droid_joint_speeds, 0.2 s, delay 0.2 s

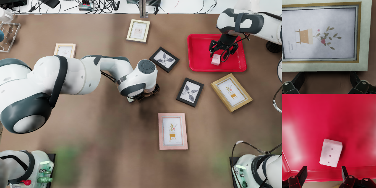R joints 13 37 -7 -97 13 119 6, 602 -432 64, -25 9 -97, -12 -99 -6, 72. L joints -49 42 -9 -100 11 142 -89, 366 -19 8, 0 0 -100, 44 -90 0, 89. Camera 10 -22 973, 36 3 -93, 2 -100 -3

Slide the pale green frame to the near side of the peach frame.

[-0.07, -0.30, 0.26, -0.50, -0.17, 0.37, -1.17, 0.19, 0.03, 0.12, 0.19, 0.24, -0.23, -0.09, -0.50, 0.00]
